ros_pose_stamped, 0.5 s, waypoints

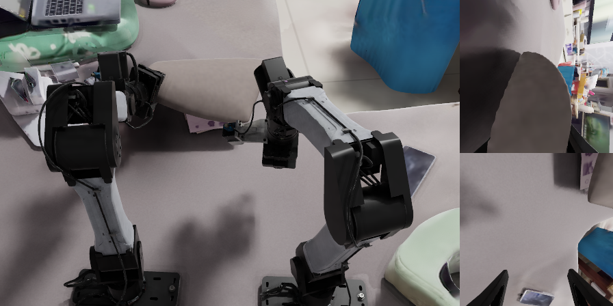R 278 -112 124, 36 -3 -93, 93 -6 36, 77. L 454 174 130, 82 -31 -49, 39 -33 86, 59. Camera -373 -36 871, 65 3 -76, 4 -100 0
right_pose: {position: {x: 0.2778, y: -0.1116, z: 0.1238}, orientation: {x: 0.718, y: 0.671, z: 0.122, w: 0.136}}
right_gripper: {position: 0.0769}
left_pose: {position: {x: 0.4543, y: 0.1736, z: 0.1303}, orientation: {x: 0.750, y: 0.425, z: 0.323, w: 0.390}}
left_gripper: {position: 0.0592}

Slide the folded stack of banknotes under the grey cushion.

right_pose: {position: {x: 0.2777, y: -0.1114, z: 0.1237}, orientation: {x: 0.718, y: 0.671, z: 0.122, w: 0.136}}
right_gripper: {position: 0.0764}
left_pose: {position: {x: 0.4351, y: 0.1675, z: 0.1219}, orientation: {x: 0.741, y: 0.384, z: 0.356, w: 0.420}}
left_gripper: {position: 0.0355}
